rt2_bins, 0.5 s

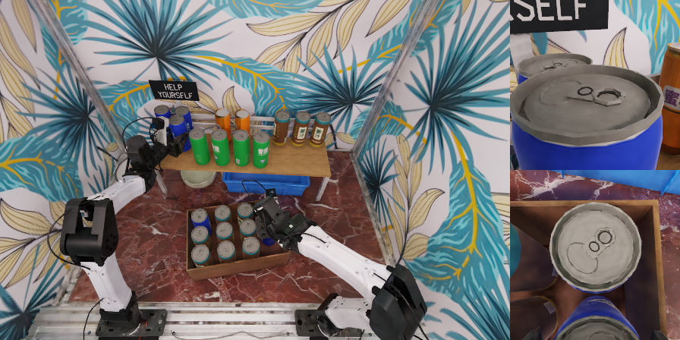R 277 -128 147, 58 8 -81, 16 -99 1, 67. L 573 211 283, 88 -47 1, -47 -88 0, 56. Camera -98 -59 896, 63 -2 -78, 0 -100 2

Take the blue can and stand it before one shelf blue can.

0 128 128 122 128 128 128 75 128 127 129 128 128 128 67
